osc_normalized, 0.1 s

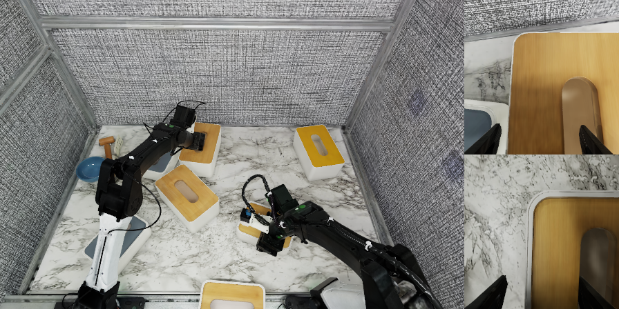R 196 -147 56, 12 37 -92, 93 -36 -3, 73. L 578 111 91, 60 -10 -80, -18 -98 -1, 79. Camera -137 -43 881, 63 -1 -77, 0 -100 1

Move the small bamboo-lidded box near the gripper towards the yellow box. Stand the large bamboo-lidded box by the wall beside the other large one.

[0.007, 0.004, -0.011, -0.004, -0.008, 0.001, 0.29, 0.009, -0.001, -0.014, 0.000, 0.000, 0.000, 0.16]
